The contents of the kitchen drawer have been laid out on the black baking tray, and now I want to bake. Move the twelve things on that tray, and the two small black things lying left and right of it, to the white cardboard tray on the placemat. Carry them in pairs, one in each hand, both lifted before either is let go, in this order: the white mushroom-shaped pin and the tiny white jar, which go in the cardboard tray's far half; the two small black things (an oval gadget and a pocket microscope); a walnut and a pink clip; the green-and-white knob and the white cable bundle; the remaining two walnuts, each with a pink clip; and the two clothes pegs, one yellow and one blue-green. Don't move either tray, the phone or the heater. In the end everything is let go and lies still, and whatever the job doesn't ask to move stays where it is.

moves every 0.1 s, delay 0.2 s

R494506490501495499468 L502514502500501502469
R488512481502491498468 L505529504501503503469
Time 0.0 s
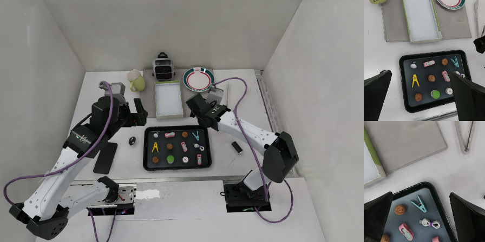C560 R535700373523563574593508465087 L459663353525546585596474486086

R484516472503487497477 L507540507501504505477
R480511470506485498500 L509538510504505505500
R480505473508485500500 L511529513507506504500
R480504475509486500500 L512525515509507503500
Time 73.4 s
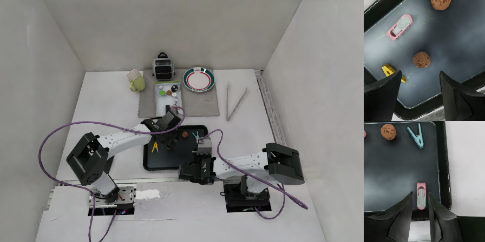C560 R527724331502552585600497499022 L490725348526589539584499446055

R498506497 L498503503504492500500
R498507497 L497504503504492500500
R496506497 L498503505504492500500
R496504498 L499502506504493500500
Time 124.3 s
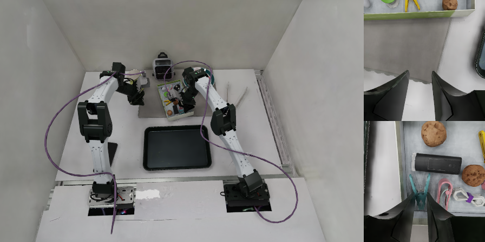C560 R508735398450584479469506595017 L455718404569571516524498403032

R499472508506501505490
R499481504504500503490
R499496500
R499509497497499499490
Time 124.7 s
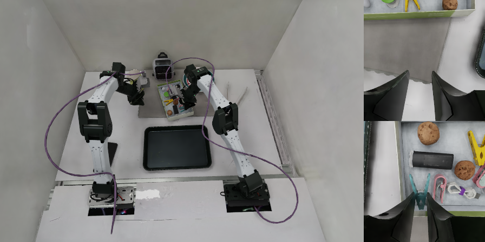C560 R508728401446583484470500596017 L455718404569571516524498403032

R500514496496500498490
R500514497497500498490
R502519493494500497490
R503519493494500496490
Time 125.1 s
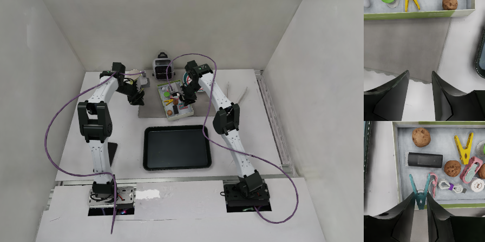C560 R507723402444582487470494595017 L455718404569571516524498403032

R503515495496500497490
R502507497
R501497501
R500493502
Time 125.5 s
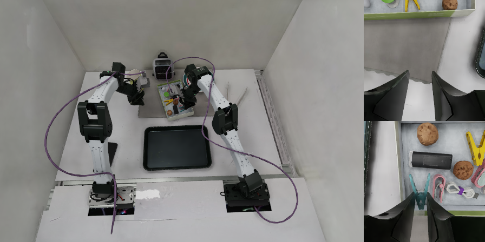C560 R508730400446582482470501595017 L455718404569571516524498403032

R500493502
R500493502
R500493502
R500492503
R500491504
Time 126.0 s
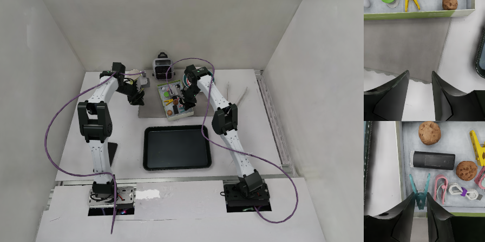C560 R508731400447582481470502595017 L455718404569571516524498403032

R500490504503500501490
R500492503
R500495502
R500498502
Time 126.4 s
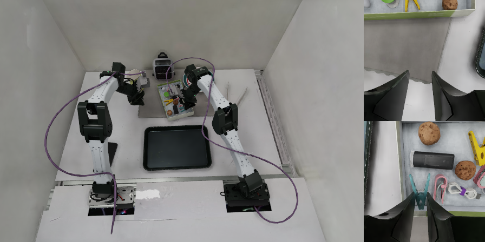C560 R508729400446582482470501595017 L455718404569571516524498403032

R500498502
hold
R501503498
R502508496497500498490
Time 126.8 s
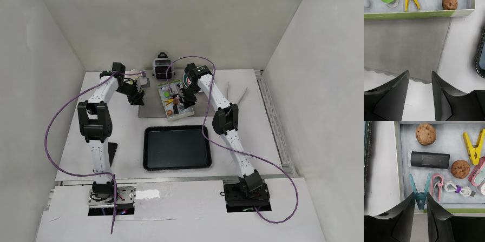C560 R508728401446582484470499595017 L455718404569571516524498403032

R502509496497500498490
R501509497
R501509499
R500508499
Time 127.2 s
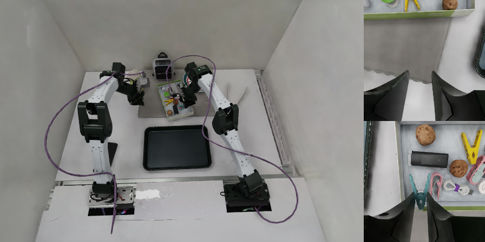C560 R508726401446583485470498595017 L455718404569571516524498403032

R500508500
R500508500
R500505500
hold
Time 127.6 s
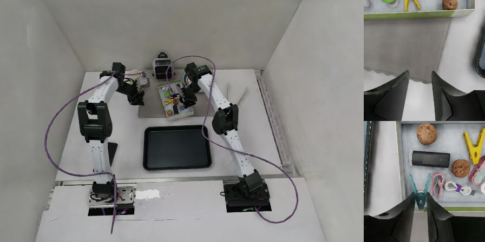C560 R508727401446583484470499595017 L455718404569571516524498403032

hold
R500498501
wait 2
R499504501
R499508501
R499510501
R500510501
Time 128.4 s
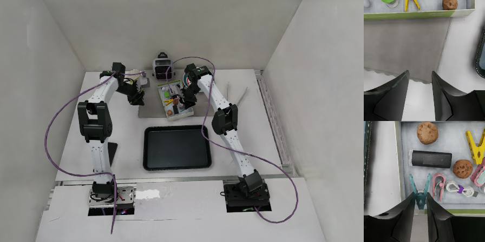C560 R508728401447583483470500595017 L455718404569571516524498403032

R498497506504500502490
R496487510507500504490
R497488507506500503490
R498490504504500502490
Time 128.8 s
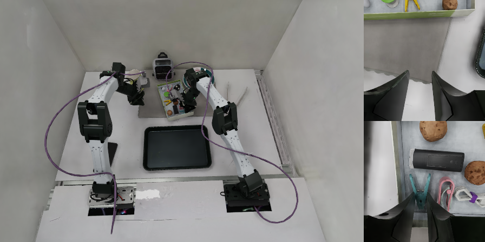C560 R509737400448583479470505595017 L455718404569571516524498403032

R497493504504500502490
R498493504504500502490
R498492503503500502490
R498492504503500502490
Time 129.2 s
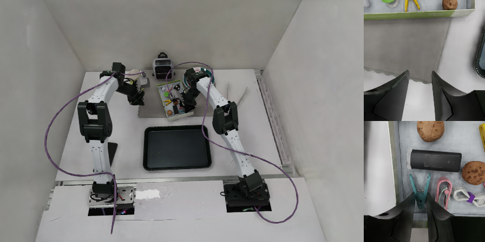C560 R508737400448583480470504595017 L455718404569571516524498403032

R498492503503500502490
R498492503503500502490
R498492503503500502490
R498492503503500502490
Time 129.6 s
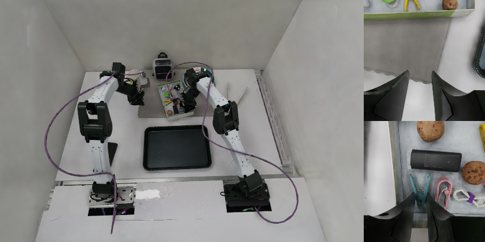C560 R508737400448583481470503595017 L455718404569571516524498403032

R498493503
R499493502
R499493501
R500494499
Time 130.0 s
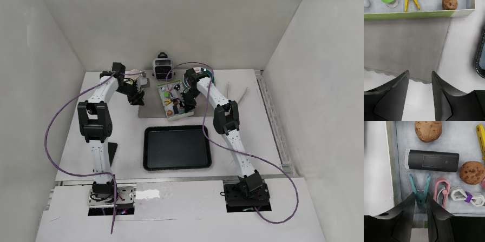C560 R508737401447583482470501595017 L455718404569571516524498403032

R500496498
R500499498
R500500498
R500501498
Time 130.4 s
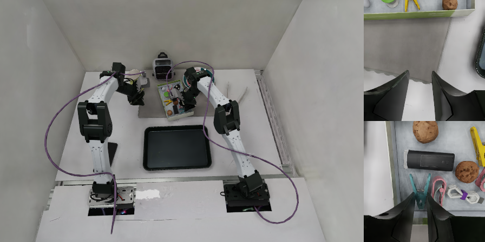C560 R508735401446583484470499595017 L455718404569571516524498403032

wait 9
R500501499499500500514
R500501499499500500509
R500501499499500500508
hold
hold
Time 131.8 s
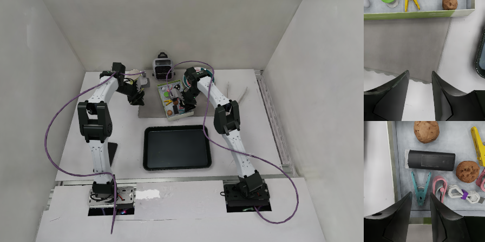C560 R508735401446583483470500595026 L455718404569571516524498403032

R499501501
R499501502
R499492502500503500500
R499484501500505500500
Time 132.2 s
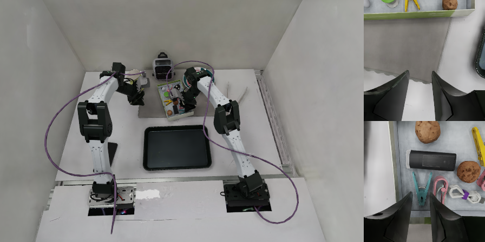C560 R508734401446583483470500595025 L455718404569571516524498403032

R500478500499509501500
R501473499498512502500
R501465499498514505500
R499458501499515508500
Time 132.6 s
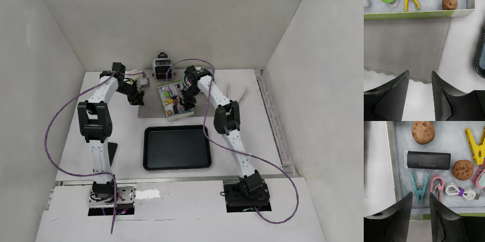C560 R508732401446583485474500596025 L455718404569571516524498403032

R502463505500514511500
R507472510501512512500
R518484515500509513500
R525490520500506513500
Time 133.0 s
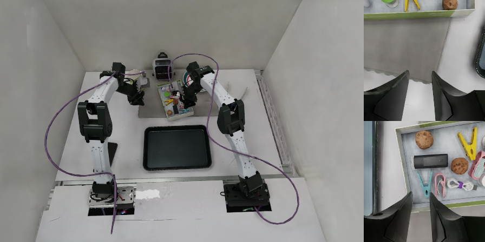C560 R508722399439579489484502599025 L455718404569571516524498403032

R529496522501503512500
R531499520501501510500
R524508515502499507500
R516517510501498505500
